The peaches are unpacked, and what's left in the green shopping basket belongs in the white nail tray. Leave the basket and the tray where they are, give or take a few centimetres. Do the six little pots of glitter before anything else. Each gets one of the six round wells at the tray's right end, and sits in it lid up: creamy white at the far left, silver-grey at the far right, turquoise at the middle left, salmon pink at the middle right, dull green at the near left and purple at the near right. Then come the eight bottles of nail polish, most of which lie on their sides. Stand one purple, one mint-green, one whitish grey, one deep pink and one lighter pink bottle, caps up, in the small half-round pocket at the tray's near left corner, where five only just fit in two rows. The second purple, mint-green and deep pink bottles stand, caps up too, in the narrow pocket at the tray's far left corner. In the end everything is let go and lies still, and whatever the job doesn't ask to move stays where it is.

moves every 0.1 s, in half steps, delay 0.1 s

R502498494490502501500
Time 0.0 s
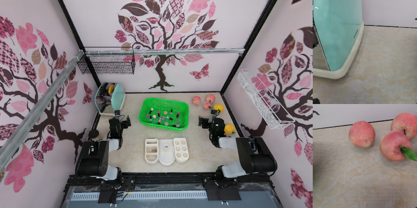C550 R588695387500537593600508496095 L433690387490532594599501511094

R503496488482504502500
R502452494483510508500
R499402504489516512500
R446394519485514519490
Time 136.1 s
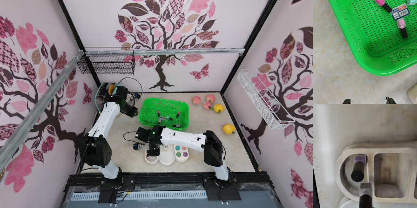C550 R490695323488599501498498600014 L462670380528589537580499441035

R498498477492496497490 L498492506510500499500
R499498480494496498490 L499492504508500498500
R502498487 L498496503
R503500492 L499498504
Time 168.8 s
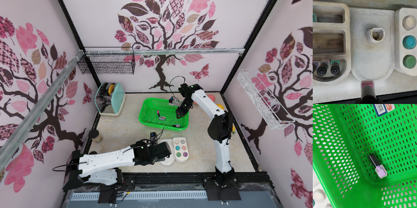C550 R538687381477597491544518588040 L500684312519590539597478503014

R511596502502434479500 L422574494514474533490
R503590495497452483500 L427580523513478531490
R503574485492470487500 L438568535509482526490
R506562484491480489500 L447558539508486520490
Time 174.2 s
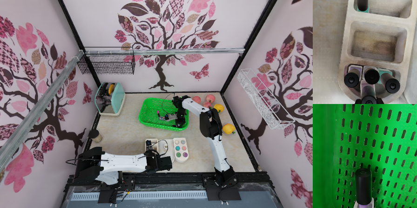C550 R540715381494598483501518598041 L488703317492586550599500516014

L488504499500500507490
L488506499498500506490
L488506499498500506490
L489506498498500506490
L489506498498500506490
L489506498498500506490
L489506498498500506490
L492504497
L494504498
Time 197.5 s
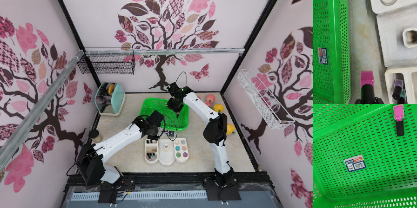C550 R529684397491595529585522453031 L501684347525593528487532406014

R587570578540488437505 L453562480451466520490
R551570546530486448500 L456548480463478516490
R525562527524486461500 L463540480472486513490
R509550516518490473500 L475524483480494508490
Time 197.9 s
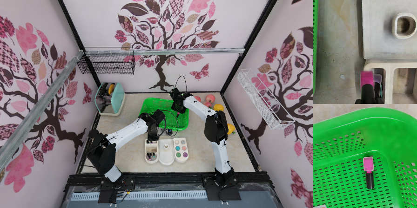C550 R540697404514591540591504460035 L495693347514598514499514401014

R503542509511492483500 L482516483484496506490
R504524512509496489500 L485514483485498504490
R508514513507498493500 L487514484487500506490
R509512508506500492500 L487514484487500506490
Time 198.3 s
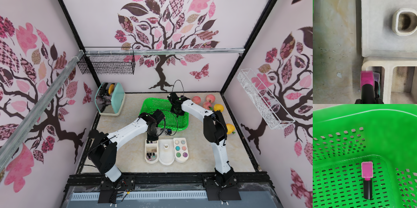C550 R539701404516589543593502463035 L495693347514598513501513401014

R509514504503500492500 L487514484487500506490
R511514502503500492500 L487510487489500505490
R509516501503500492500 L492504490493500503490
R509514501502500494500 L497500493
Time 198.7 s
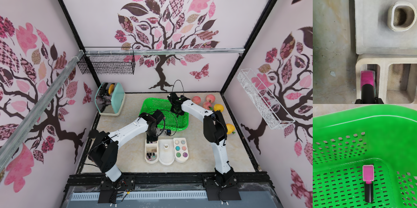C550 R540702405517588544593501463035 L493695345511599508501508400014

R504506501
hold
hold
hold
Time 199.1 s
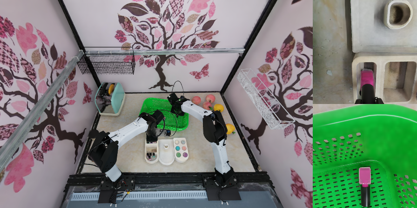C550 R541703405519587545593499463035 L493695344511599507501507400014

hold
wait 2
R503508514500498500500 L504506505
R507516529499496502500 L506514509499500502490
R514526551502498501500 L506522509
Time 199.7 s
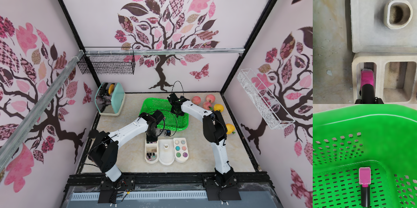C550 R540704405519587545593498464035 L493696344511599507501507400014

R518530570504502505500 L506526509496500502490
R518532563506504506500 L506520509
R515532546506504506500 L506518506499500502490
R506528523503502507500 L506518506499500502490
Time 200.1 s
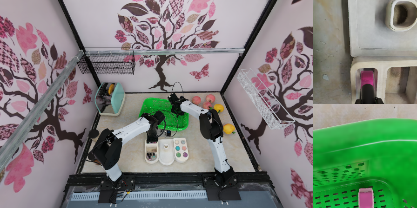C550 R544712412521587544593497463035 L494700345509600504501504400014

R501530513501500506500 L504518505
R503524507 L504520505498500503490
R501518503 L504518505
R499510504 L504520505498500503490
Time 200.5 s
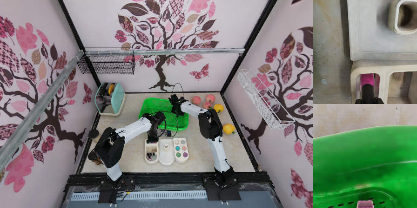C550 R544714413521587545593497463035 L494702345507600502501502400014

R499506504 L504518505
R502506504 L502518504498500503490
R502506504 L502518501496500502490
R501506503 L500510500
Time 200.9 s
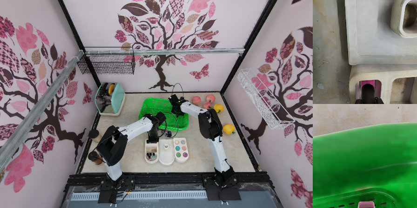C550 R543714413519587546593499463035 L494705345505600500501500400014

R502506501 L502498501501500498490
R503504502 L501492503
R503500502 L502492504
R503498502 L502492501
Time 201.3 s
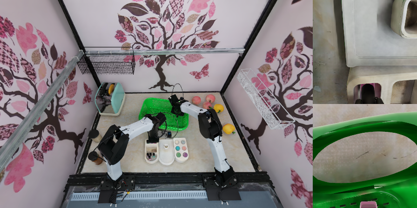C550 R543715413518587545593499463035 L494706345505600500501500400014

L501492503
L501492503
L501492503
L502492501
L502494501
L502494501
L500496500
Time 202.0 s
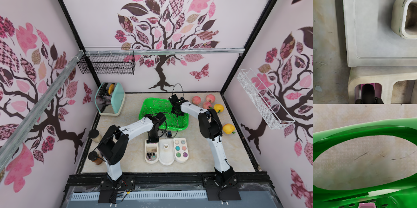C550 R543715413519587545593499463035 L494705346506600501501501400014

hold
hold
hold
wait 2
R500500500500500500475 L498502499499500502517
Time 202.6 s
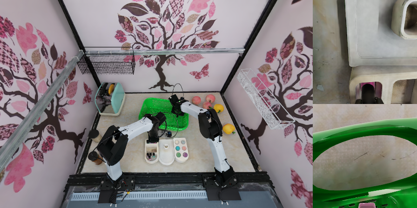C550 R543715413519587545593499463035 L494705346506600501501501400014

R500500500500500500475 L500500500500500500517
R501502496498500499486 L496500499501502503513
R503504492497500498493 L490500501501504506500
R499488487494500501494 L488482511512514511500
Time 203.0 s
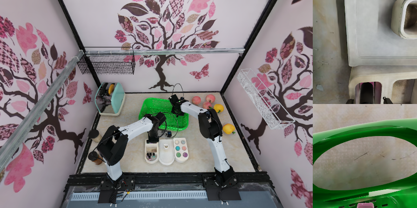C550 R543715413518587545593499463017 L494705346506600501500501400030

R495474482491502503494 L486462522524526514500
R474442463486500514490 L486440522545548523500
R453414452486500524490 L487422520561564531500
R426390419484500535490 L489412498571582541500
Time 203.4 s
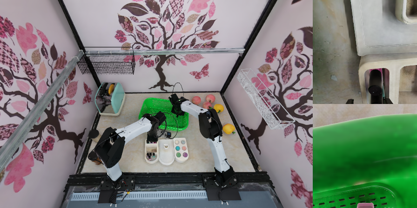C550 R542713411516590539593500463017 L493698347501599517482517403030

R407366394481498543490 L483414482576588548500
R388348369479496549490 L493396478578586550500
R383348359474496553490 L507374483579582548500
R391362350465496552490 L529350503574570537500
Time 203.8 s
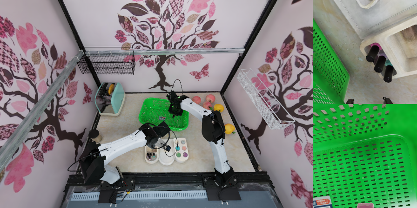C550 R528696396497595531593515465017 L494683340502586551437540434030

R399378346458498551490 L542342513566558530500
R405392350453496548490 L548362537554540520500
R410396353450496546490 L544388549545528511500
R424404379455496542490 L525446553532512510500
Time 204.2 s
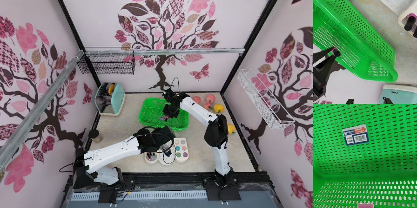C550 R512682378474596512589528464017 L500663342512571570419548466030

R440414399461498537490 L517482554522504507500
R462440424468498527490 L510494546514498504500
R475458440474498517490 L509500533511496505500
R484470456483498511490 L511502517508498506500
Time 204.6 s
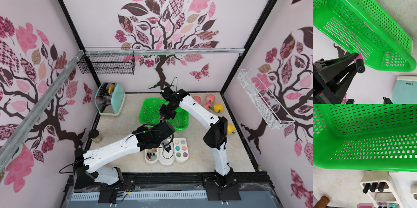C550 R505674369461592499584535460017 L501661347513567573417548471030

R487478465488498507490 L510502514508498503500
R490484472491498506490 L508500513508496503500
R492486476492500504490 L508500513506496502500
R491486477495500504490 L506502509506496502500
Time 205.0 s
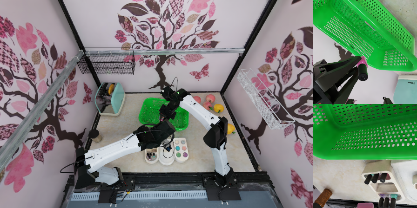C550 R504673367460591496584535459017 L502661348512566574417547472030

R493486478495500504490 L506498506
R493486481 L502496504
R497488486
R500488493
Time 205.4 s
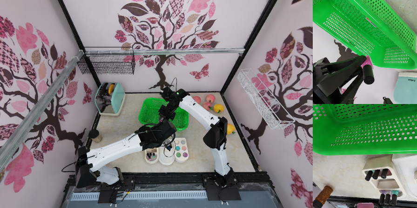C550 R503672365459591494584535458017 L502660349511564576417548471030

R502488497
R501488498
R503488499
R503490499
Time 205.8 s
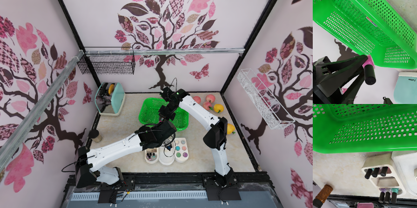C550 R503672365459591493584535457017 L502660349511564576417548471030

R500492500
hold
hold
R499504502
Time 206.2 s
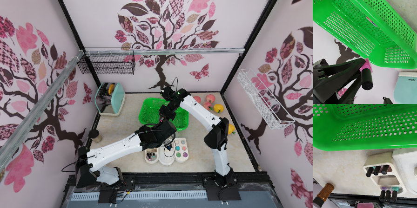C550 R503670365458590494583536458017 L502661349511564576417548471030

R499504502
R499504502
R499504502
R499504502
R499504502
R499504502
hold
L506502509504502501500
R499504502 L511504519510504499500
L512516529510504499500
L509520537510502499500
L505516539508500498500
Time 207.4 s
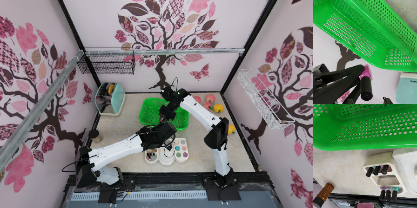C550 R503670365458590494583536458017 L503665351511563577416548473030

L504512537508500498500
L506500523507500497500
L507494514
L506490509
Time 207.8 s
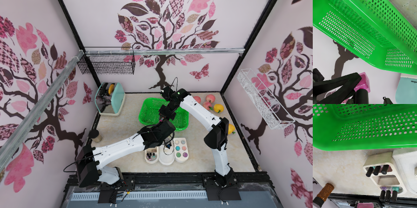C550 R503670365458590494583536458017 L503667355510561578417548473030

L504490508
L503492507
L501492506
L501494506
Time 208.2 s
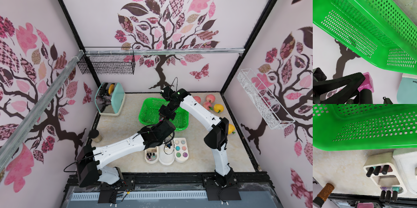C550 R503670365458590494583536458017 L503667356511560579417549474030

L501496503
L502496501
hold
hold
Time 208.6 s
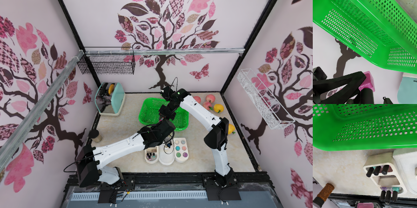C550 R503670365458590494583536458017 L503667356511560579417549474030

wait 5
R500502500 L500498500500500500478
R500500500 L500498500500500500478
L500500500500500500490
L500500500500500500495
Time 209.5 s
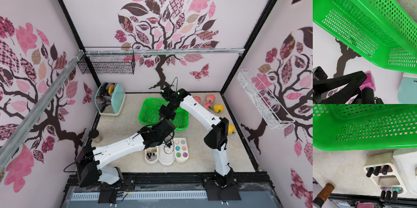C550 R503670365458590494583536458017 L503666356511560579417549474014

R500500500500500500516 L500500500500500500495
R500500500500500500516 L500500500500500500495
R500500500500500500512
hold
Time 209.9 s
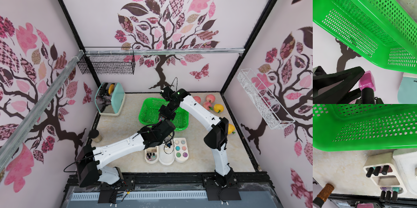C550 R503671365458591494583536458031 L503666356511560579417549474014

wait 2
R504498498501498498500 L497502498497498501490
R508500496502496497500 L493506496496496499490
R514484507514484497500 L493514471486496493490
R522470517527472496500 L492524447476496486490
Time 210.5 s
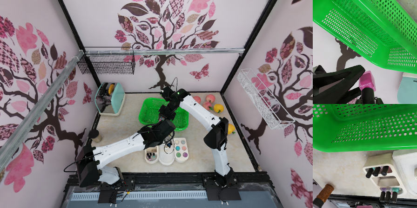C550 R504671365459591495584536459031 L503667356510561579417549473014

R552456535548454496500 L503526420458490477490
R581454547563442492500 L513520398446484466490
R624458559577434482500 L530524373431476463490
R656446573592430477500 L540542354420472468490
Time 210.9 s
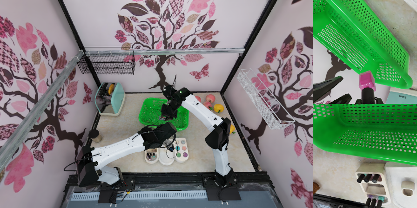C550 R512669369463593504592537488031 L506668344517574565427554458014

R657454579596430468500 L529562331410464483490
R647470579596432461500 L510570316404458496490
R601500561583438459505 L477554326407454505490
R564522541569444462505 L454536342411454510490
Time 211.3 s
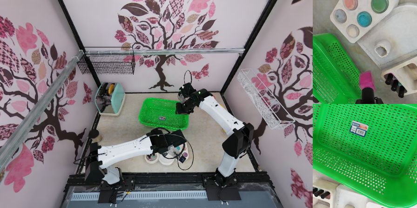C550 R537668377473591531594518527033 L514675320518593533439537430014

R529524524549458473500 L423548400427454516490
R512518518537470484500 L405568448441456520490
R502494518528482495500 L403590490459466521490
R497480515522488500500 L411592510473478515490
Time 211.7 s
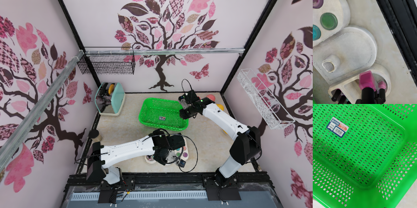C550 R541677378479590539589502545036 L501686312504600506457507410014

R497468512519492503500 L438576514484490506490
R498470506515494503500 L458562515491496499490
R499472502512496503500 L472546510495500497490
R500476500511496502500 L472540505494500498490
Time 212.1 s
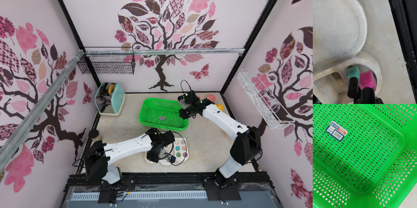C550 R541676379478589541589500546036 L495696316501600502462503407014

R500478500511496502500 L479524498
R500488500506498502500 L484512492496502499490
L487504487496504499490
R500504500 L485504483494504501490
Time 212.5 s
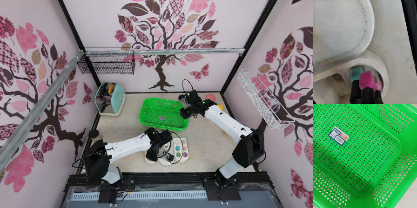C550 R541673379476586545588499548036 L494698318502600503463503407014

R500506500 L483504482493504503490
R500504500 L483504482493502503490
R500504500 L486504486493502503490
R500504500 L489502488
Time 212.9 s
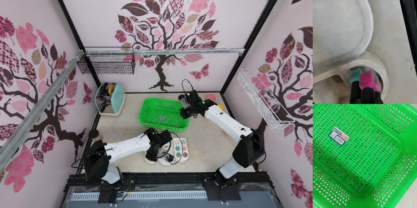C550 R541673379476586545588499548036 L494699317502600502462503408014

R500504500 L491502492
R500504500 L493500496
R500504500 L495500497
R500504500
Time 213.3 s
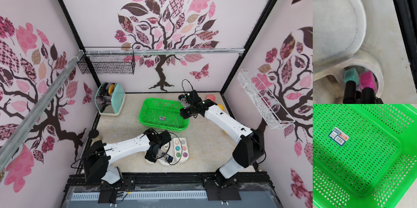C550 R541673379476586545588499548036 L493699316501600500461500408014

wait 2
R500504500
L496506507502500504490
L492514512505500511490
L492512512504500508490
L492510512504500508490
L496508509503500507490
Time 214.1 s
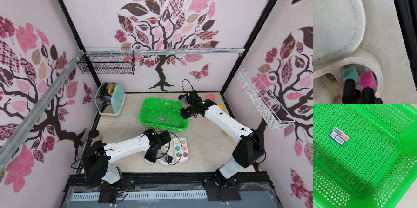C550 R541673379476586545588499548036 L492699316500600500461500408014

L496508509504500505490
L497508508504500505490
L497508508504500505490
L497508508504500505490
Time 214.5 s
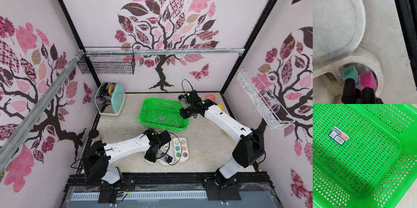C550 R541673379477586545588499548036 L492699316500600501461501408014

L498506506
L499506504
L501504503
hold
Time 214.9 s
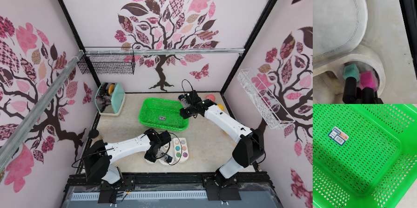C550 R541673379477586545588499548036 L491700317498600502461501408014

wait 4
L502506501499500502490
L501510503498500503490
L501516503498500506490
L501516503498500506490
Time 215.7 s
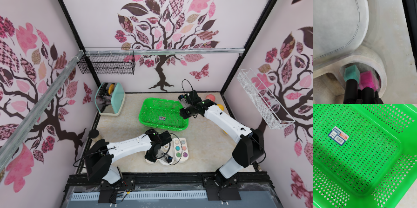C550 R541673379477586545588499548036 L491702317496600501461500408014

L501512503
L499510502498500503490
L500502500
L502496501501500498490
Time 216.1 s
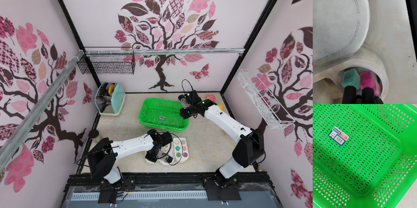C550 R541673379477586545588499548036 L491704318493600501461498408014

L502494501
L502494501
L502494501
L500494500
L500494500
L500494500
L500494500
L500494500
L502496501
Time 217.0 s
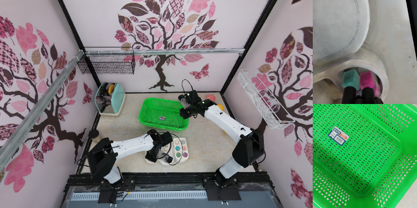C550 R541673379477586545588499548036 L491703318494600501461499408014

hold
hold
hold
L500500500500500500514
L500500500500500500508
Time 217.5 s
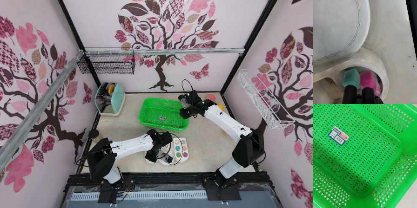C550 R541673379477586545588499548036 L491703318495600501461499408015

L495500497498498503505
L487500494497498505500
L487478494498484506500
L484454494500470507500
